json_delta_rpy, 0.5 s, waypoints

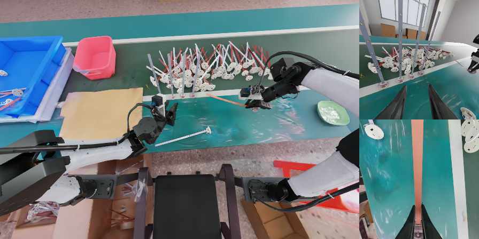R 384 -333 89, 3 35 -94, 100 -6 1, 10. L 357 42 149, 89 -44 -12, -41 -89 20, 38. Camera 95 1 610, 37 1 -93, 1 -100 -1

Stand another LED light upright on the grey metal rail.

{"right": {"position": {"x": -76.1, "y": 196.5, "z": 52.0}, "rotation": {"roll": 32.0, "pitch": 4.0, "yaw": 18.0}, "grip": 0.00}, "left": {"position": {"x": -111.9, "y": -24.3, "z": 51.2}, "rotation": {"roll": -3.9, "pitch": -14.2, "yaw": -32.3}}}
